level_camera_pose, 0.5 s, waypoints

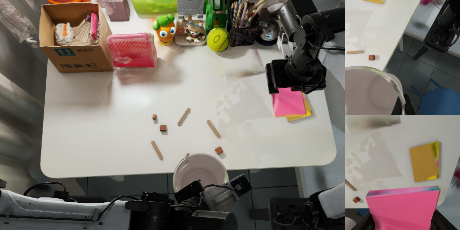R 234 709 283, 1 100 -3, 100 -1 5, 70. L 62 700 32, 49 82 30, 49 2 -87, 4. Camera 851, -5 95 30, 100 5 0
R559677321501600497600499505070 L516675258549582530549502413004

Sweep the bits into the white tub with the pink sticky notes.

R558675321501600499600500505055 L531683249552580531546504411000
